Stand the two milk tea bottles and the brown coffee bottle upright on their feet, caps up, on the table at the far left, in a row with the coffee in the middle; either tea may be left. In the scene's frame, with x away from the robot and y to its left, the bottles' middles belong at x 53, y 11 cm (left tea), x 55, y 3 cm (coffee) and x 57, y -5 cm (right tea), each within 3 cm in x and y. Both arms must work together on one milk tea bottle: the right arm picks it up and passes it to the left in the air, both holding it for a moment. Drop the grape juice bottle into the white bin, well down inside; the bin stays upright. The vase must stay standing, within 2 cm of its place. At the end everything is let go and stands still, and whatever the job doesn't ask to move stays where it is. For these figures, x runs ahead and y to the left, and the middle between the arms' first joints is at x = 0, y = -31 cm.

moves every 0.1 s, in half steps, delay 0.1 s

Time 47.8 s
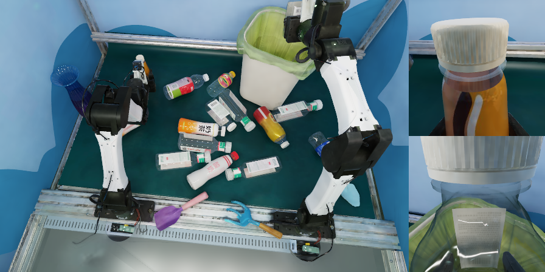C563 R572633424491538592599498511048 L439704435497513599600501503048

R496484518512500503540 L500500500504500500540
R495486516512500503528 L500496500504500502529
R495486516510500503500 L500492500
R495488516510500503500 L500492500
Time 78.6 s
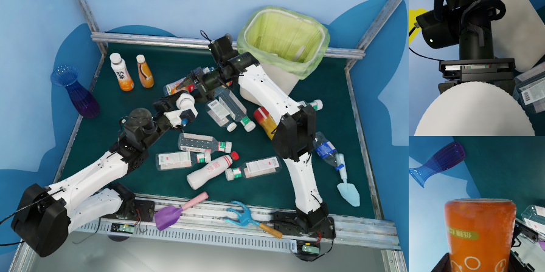C563 R482672377413547483550576458051 L490661367562507578547577457052

L502498498
L502498498
R500500500498502500539 L502498498
R498500500498502500539
R500500500500500500527
hold
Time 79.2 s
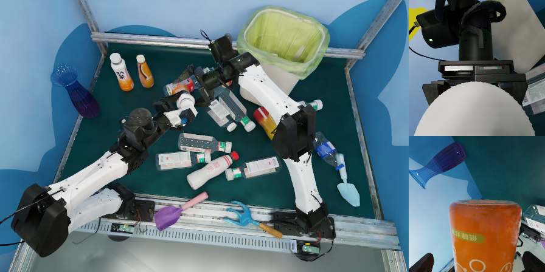C563 R482671378413547484549575456089 L490661366562507578549575455052

hold
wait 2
R522490502
R541480506
R564468502502500500500 L496498504502498500490
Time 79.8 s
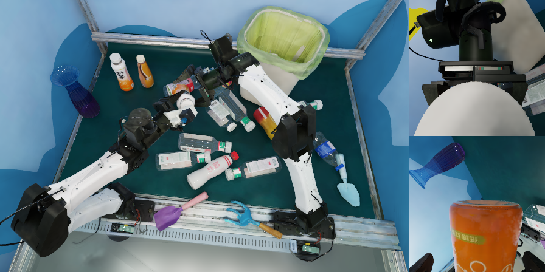C563 R485670378413547484549575456089 L490661366563506578548575455052

R582462500502502502500 L495496511498494498490
R575466491 L495496513498494496490
R574476471500504500500 L492496521493490495490
R570490455498508500500 L488500527489484491490
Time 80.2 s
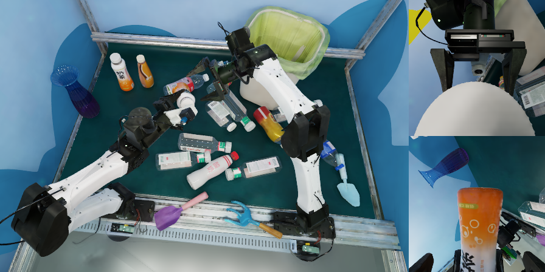C563 R496664380412546488546577456089 L490660367562506578549575456052

R570500451496510498500 L487500529487482489490
R565488460502512502500 L480498540482476484490
R566484470506516503500 L475498551478472482490
R560496474502516502500 L476500548478472482490
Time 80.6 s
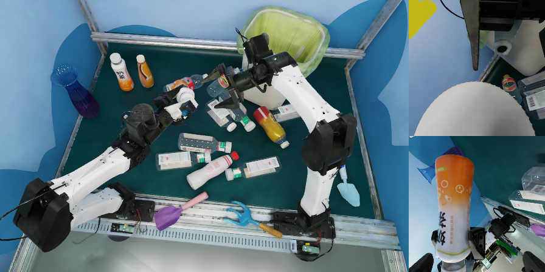C563 R508662370412547492545576452089 L489657372556506582557570456052

R556498477502516500500 L469504559472466478490
R552500477502514500500 L462512568468460477490
R550506477500514498500 L459516580463456473490
R548508479498514498500 L456520584463454471490
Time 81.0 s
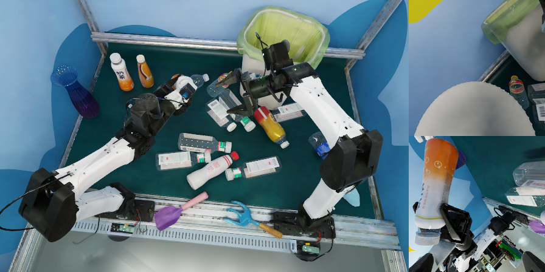C563 R518660364411546500540577450089 L488654381545508589570558459052

R537510487498512498500 L454524587463452471490
R531514491498510498500 L452526587465452471490
R518516498498506498500 L452528587465452471490
R510518503496504496500 L452530589465452469490
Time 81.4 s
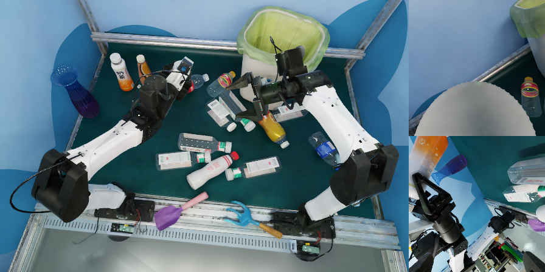C563 R523658361411546504537577449089 L484653395528515595585542468052

R503518508 L452536589465452471490
R503518508 L452540587467452471490
R503518508 L457544556472464480490
R503518508 L455548554472464480490
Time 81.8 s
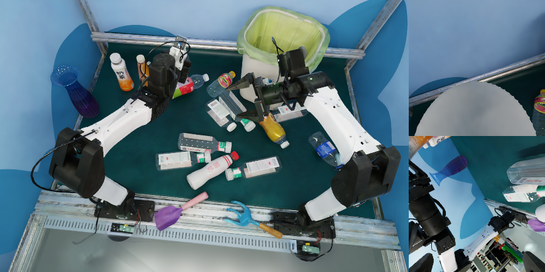C563 R523658361411546505537577449089 L481653410512523597595526482052

R503518508 L451550559470462481490
R503518508 L457544554474466484490
R503518508 L449556555474466484490
R501518506 L444566551472464484490
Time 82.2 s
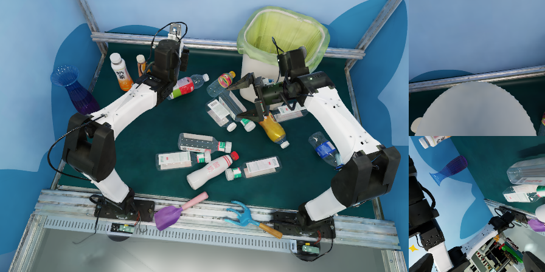C563 R523658361411546505537577448089 L477655419502530595599515493052

R501516506 L446562551473466486490
R500514504 L442570550473468488490
R500512504 L438578546473468488490
R500512502 L434584546475468490490
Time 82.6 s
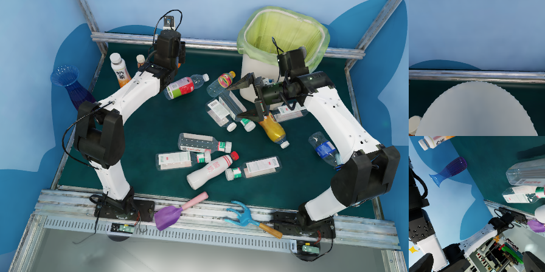C563 R523659361411546505537577448089 L471660429493537593600506505052

R500512502 L434594544475470490490
R500512502 L435600538475472492490
R500512502 L444592529477474494490
R500512502 L457586516482480498490
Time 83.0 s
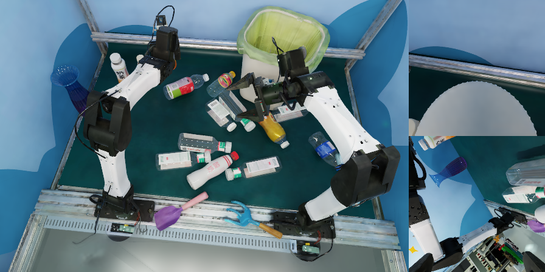C563 R523659361411546505537577448089 L464671438485545588599501516052

R500512502 L470578503486486499490
R500510502 L475572494488490501490
R500506500 L475562492490490503490
L475568492490490503490
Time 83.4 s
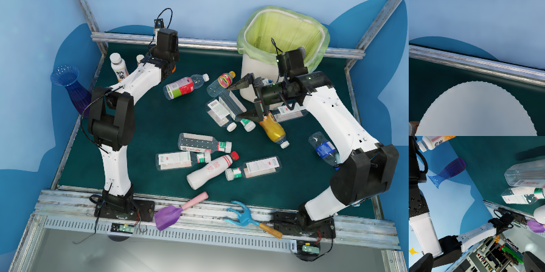C563 R523660362412547505538576447089 L463676439484547587598500519052

L475570492490492503490
L475570490488492505490
L475568490488492505490
L477558492490492505490
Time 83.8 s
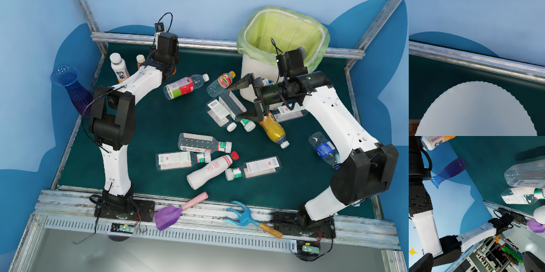C563 R523660362412547505538576447089 L463680439484547587598499519052

L477558490490492505490
L477560490490492505490
L475564488488492505490
L475562488488492505490
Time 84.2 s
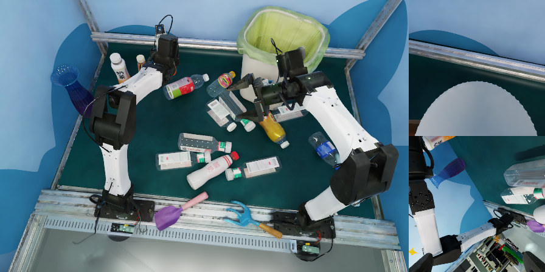C563 R523660362412547505538576447089 L463682439484546587598499519052

L477556488488492505490
L477550488488492505490
L475548490488492505490
L475548488488492505490
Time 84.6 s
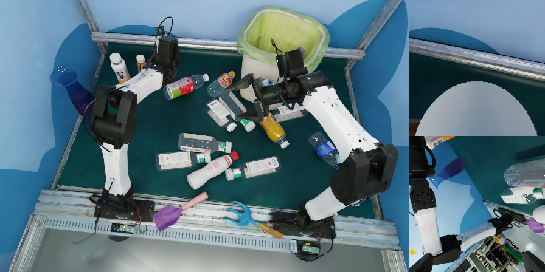C563 R523661362412547504538576447089 L463683440484546587598499519052

L477548488488492505490
L477548488488492505490
L475548488488492505490
L477548488488492505490
L475550488486492505490
L475550488486492505490
L475550488486492505490
L475548488486492505490
L475548488486492505490
L479546488488492505490
L481540486488492505490
L483538486488494505490
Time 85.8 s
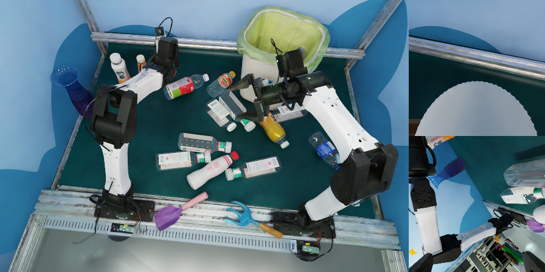C563 R523661362412547504538576447089 L462684440483547587598499520052

L483538486488494505490
L483538486488494505490
L483538486488494505490
L483538486488494505490
L483538486488494505490
L485534487490494505490
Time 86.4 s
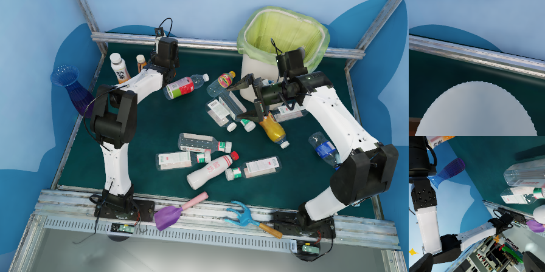C563 R523661362412547504538576447089 L462686439482548586598500521052

L487524493492496503490
L492512497
L496506498
hold
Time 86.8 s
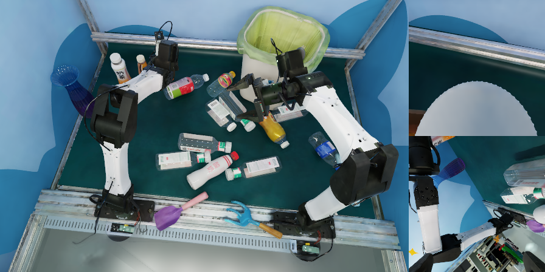C563 R523661362412547504538576447089 L460688438480550584598502522052

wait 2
L498512500
L498524500
L498530500
L498528502
L499516506
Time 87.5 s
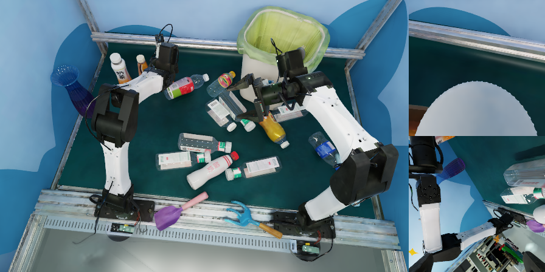C563 R523661362412547504538576447089 L460694437479553582597504522052

L501504508508500499490
L501504506506500499527
L500504504504500500527
L500502504502500500519
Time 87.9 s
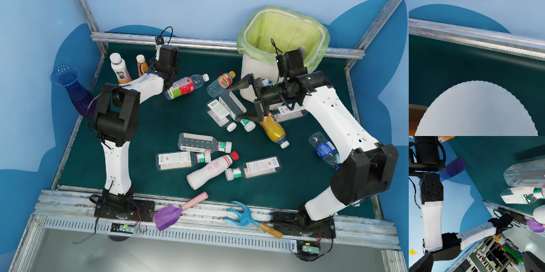C563 R523661362412547504538576447089 L460694438479551583597503523078

hold
L500498504
hold
L505480486
L509462467
L516432438
L525392417506502497500
